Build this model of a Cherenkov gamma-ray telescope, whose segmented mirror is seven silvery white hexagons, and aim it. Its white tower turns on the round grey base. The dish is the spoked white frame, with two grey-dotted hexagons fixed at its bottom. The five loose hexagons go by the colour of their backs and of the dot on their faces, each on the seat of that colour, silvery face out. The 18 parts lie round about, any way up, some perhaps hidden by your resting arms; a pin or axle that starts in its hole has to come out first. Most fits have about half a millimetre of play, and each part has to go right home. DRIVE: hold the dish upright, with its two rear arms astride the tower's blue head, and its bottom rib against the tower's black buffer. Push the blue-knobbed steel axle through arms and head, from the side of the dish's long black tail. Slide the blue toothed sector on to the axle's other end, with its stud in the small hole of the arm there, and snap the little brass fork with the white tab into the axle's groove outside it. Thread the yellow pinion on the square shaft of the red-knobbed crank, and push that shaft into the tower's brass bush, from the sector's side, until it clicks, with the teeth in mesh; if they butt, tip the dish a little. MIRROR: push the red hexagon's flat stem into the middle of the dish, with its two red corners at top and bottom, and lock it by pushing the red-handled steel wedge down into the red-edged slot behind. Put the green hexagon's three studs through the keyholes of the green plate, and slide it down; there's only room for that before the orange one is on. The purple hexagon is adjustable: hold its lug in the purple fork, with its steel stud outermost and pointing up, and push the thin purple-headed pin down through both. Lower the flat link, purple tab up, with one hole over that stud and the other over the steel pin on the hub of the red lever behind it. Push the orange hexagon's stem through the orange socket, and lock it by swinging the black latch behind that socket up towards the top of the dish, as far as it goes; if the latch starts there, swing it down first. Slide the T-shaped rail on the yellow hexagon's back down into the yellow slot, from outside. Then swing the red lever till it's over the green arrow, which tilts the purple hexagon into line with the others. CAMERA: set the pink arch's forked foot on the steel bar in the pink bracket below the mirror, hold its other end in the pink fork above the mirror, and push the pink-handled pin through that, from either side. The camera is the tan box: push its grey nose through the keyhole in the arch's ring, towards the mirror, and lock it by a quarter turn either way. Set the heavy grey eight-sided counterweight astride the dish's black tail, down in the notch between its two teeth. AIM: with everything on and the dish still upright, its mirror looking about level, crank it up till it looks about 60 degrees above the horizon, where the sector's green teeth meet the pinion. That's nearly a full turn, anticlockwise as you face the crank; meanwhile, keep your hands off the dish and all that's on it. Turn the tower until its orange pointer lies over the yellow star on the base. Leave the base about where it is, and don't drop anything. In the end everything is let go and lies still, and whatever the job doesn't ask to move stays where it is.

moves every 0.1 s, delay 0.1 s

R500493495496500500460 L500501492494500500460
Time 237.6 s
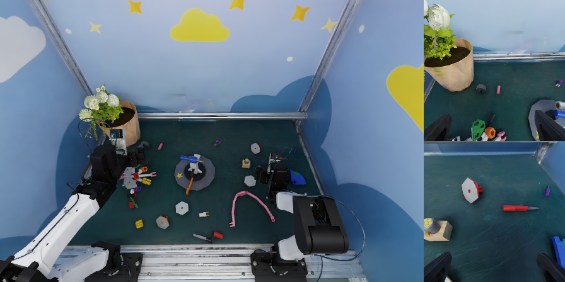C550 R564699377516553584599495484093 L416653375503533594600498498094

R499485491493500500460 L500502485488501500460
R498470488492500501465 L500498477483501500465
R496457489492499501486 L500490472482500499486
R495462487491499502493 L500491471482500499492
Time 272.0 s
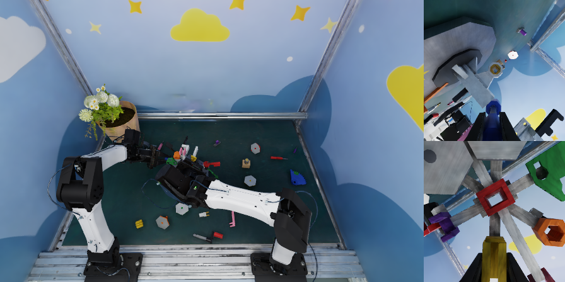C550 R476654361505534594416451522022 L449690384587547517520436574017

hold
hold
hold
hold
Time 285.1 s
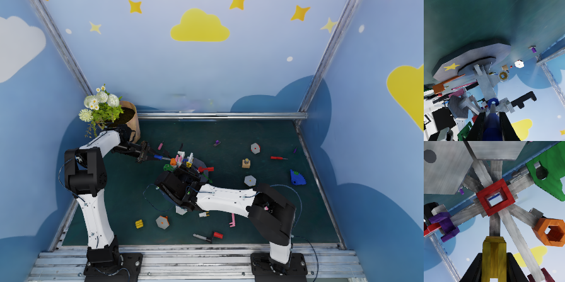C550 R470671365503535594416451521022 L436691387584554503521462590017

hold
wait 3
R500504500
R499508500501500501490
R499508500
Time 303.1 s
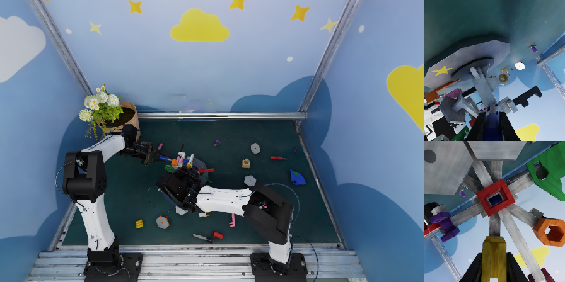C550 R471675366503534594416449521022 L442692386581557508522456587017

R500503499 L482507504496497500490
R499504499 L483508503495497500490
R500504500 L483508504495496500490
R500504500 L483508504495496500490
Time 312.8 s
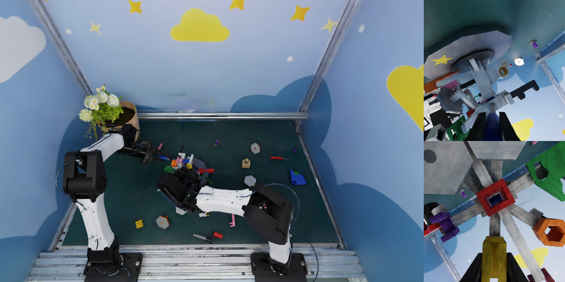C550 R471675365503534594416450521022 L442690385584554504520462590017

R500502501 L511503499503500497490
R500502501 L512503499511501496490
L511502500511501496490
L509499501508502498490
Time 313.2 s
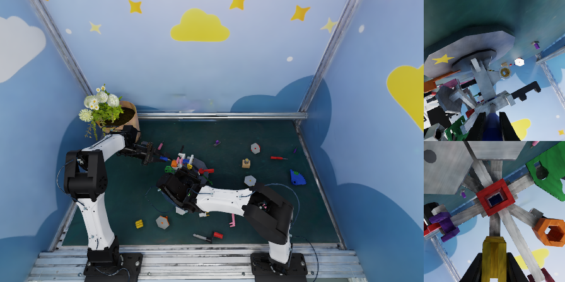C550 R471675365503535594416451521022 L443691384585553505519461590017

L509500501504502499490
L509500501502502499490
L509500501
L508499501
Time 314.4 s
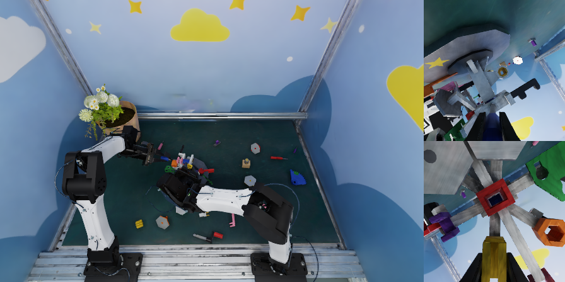C550 R471675366503535594416450521022 L445690384585552507520456587017

L497500500
L491500500498497499490
L491500500498498499490
L502500499499498499490
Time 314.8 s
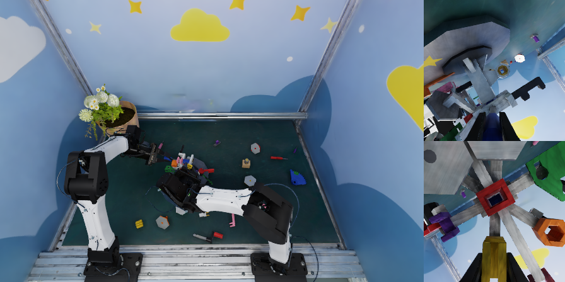C550 R471675366503534594416450521022 L447690384586552506522455586017

L512500499499497499490
L517500498
L518499499
L519498500503500502490
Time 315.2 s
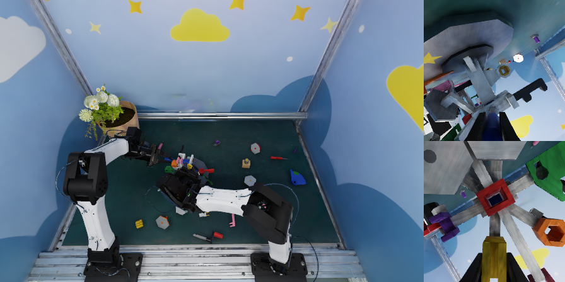C550 R471676366503534594416451521022 L449691383587549507518457589017

L519498500503500502490
L523498499
L526498499
L527498498
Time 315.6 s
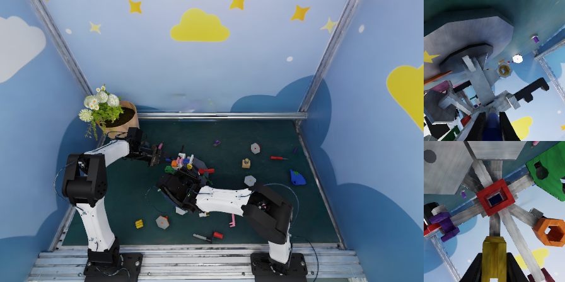C550 R471676366504534594415451521022 L450691383586550509516457589017

L527499498
L527499496502502501490
L529499495501503501490
L530499494501504501490
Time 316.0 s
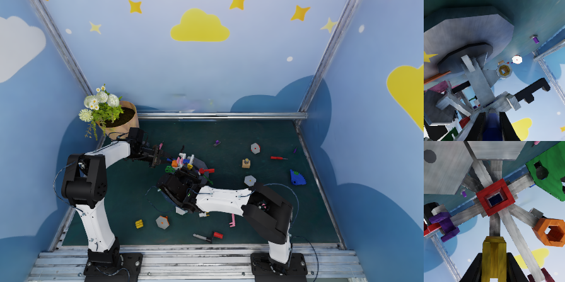C550 R471676366504534594415451521022 L451691383586551510515457589017

L530499494501504500490
R498499500 L529499494501505500490
R498499500 L529498494501505500490
R498499500 L529498494501505500490
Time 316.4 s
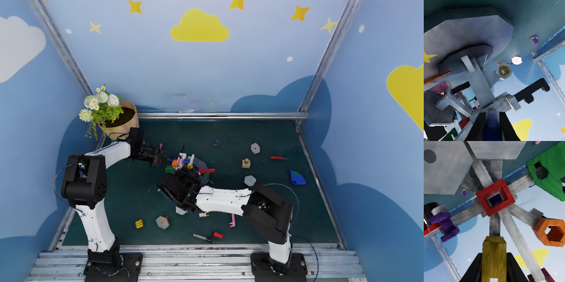C550 R471676366504534594415452521022 L452691383585551510515457589017

R498499500 L529499494501505500490
R498499500 L529498494501505500490
R498499500 L529498494501505500490
R498499500 L529498494501505500490
R498499500 L528498494501505500490
R498499500 L528498494501505500490
R498499500 L529498494501505500490
R498499500 L528498494501505500490
R498499500 L528498494501505500490
R498499500 L500500500500500500490
R498499500
R498499500 L502500499
R498499500 L503500500
R498499500 L502499501501502500490
R498499500 L500499502502504500490
L502499501502504500490
L503499500501503500490
R498499500 L503499500510502498490
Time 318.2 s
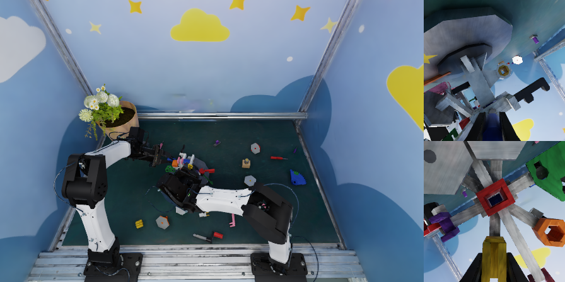C550 R471676366504534594416450522022 L452691383585551510517455588017

R498499500 L503499500519502496490
L502500496511502498490
L501502493499501501490
L502502493483502504490
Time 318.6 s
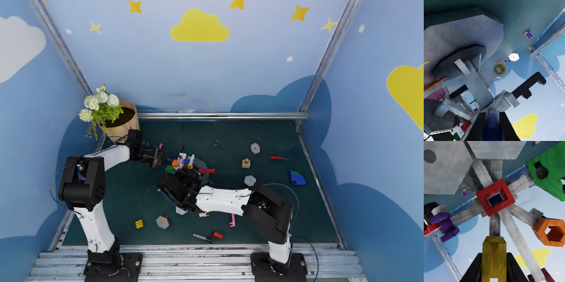C550 R471676366504534594416451522022 L452691383587548515516446582017

L502502494472502506490
L502502495475502505490
L503502496483501504490
L503498504507501500490
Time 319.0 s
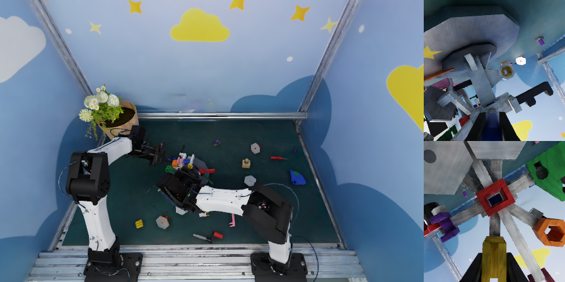C550 R471676366504534594416451522022 L452691383585553504519464591017

L505494512525500496490
L504497507528500495490
L503498503526500496490
L502500496506501500490
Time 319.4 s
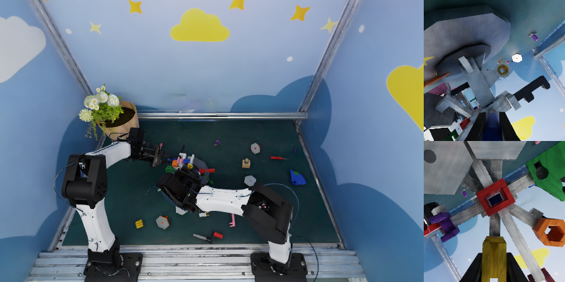C550 R471676366504534594415451522022 L452691383587549512517450585017

L501503490489501503490
L502501493478501506490
L502499497473501506490
L502499497480501504490
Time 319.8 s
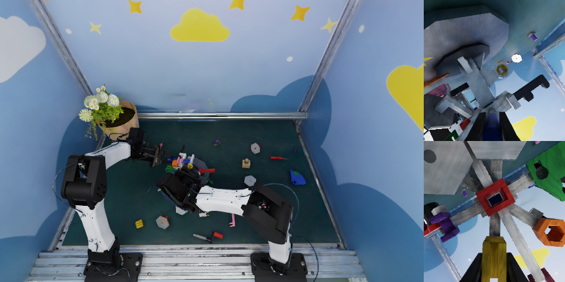C550 R471676366504534594415451522022 L452691383585551509518455588017

L502499497490501503490
L502499499508501499490
L503499500521500496490
L504499501516500497490
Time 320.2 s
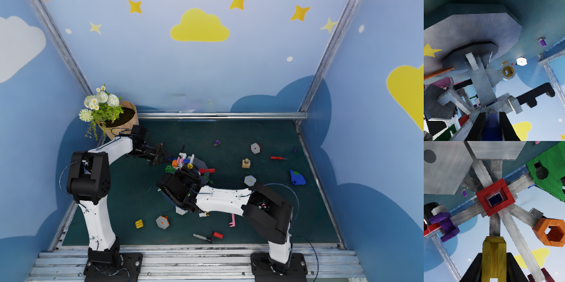C550 R471676366504534594415451522022 L452691383585552505518462591017

L504499502505500501490
L506499501497501502490
L507499500497501501490
L507500500
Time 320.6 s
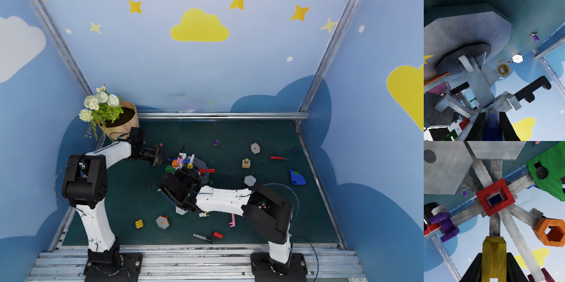C550 R471676366504534594415451522022 L452691383586551510517454587017

L507499500
L507500500
L507500500
L507500500
L506500500
L506500500
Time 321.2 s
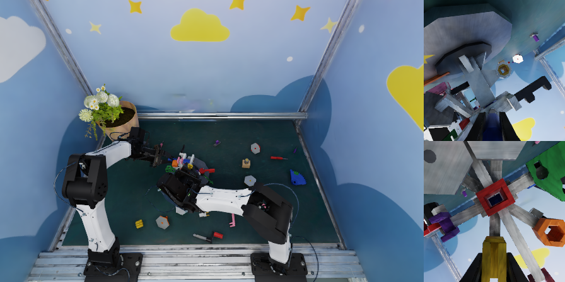C550 R471676366504534594415451522022 L452691383586551509517454587017

L506500500
L506500500
L506499500
L506500500
L506500500
L506500500
L506499501501502500490
L506499501
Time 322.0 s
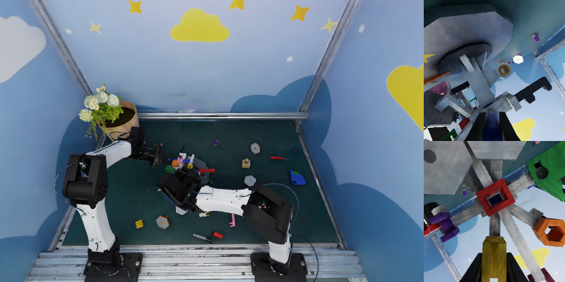C550 R471676366504534594415451522022 L452691383585551509518456588017

R501500500 L506499501
R501500500501499501490 L505499501
R501499500 L506499501502502499490
R501499500 L506499501502502499490
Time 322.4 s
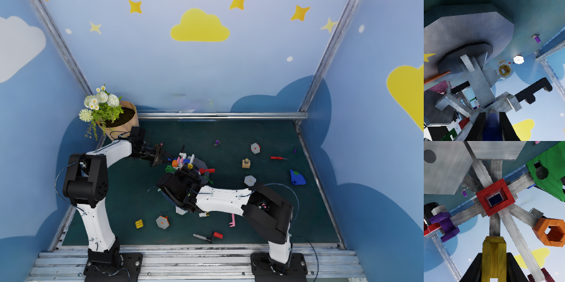C550 R471676366504534594415451522022 L452691383585552508518457588017

R501498499 L505499501502502499490
R501498498 L503499501
R500499498 L497499502
R500500497 L496499502
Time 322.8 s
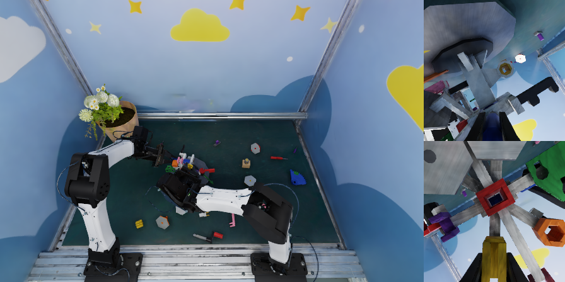C550 R471676366504534594415451522022 L455691382585552507520456588017

R501501498 L496499502
R501502499 L496499502
R502502500 L496499502
R502503501 L496499501
R502503501 L497499501
R502503502
R501502502
R501500502
R502500502
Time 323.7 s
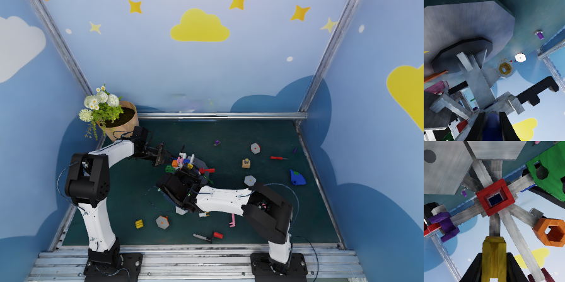C550 R471676366504534594415451521022 L455691382586551507520456587017

R502499501
R501498500
R501497499
R501499499
R501500499
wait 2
L501500500
L502500499
L502500499
L502500499
L502500498
L502500499
L502500499
L502500499
L502500499
